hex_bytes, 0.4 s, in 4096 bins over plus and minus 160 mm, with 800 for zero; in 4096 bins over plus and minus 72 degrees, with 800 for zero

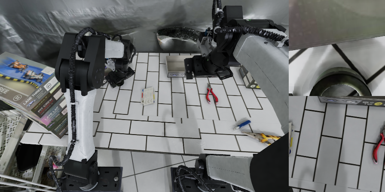R 191 370 389, -5 88 48, 100 1 8, 93. L -142 566 543, -24 94 23, 71 0 71, 94. Camera 580, -1 79 62, 100 2 0

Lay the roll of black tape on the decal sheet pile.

8008008008008008000057FE7FA7FC8028007FB7D7
